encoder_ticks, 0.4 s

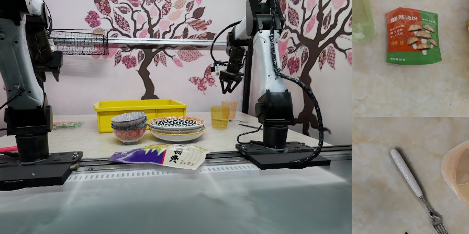R joints -8 114 103 -63 -9 -40, 442 -344 152, 28 11 -95, 54 -84 6, 43. L joints 13 56 50 -39 5 5, 286 360 210, 70 9 -71, 12 -99 0, 34. Camera -530 57 216, 97 -16 -18, -16 -99 0
1958,3346,3220,1330,1943,1592,43,2191,2688,2616,1599,2101,2100,34

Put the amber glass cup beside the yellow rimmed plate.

1941,3243,3091,1285,1874,1447,44,2191,2688,2616,1599,2101,2100,34
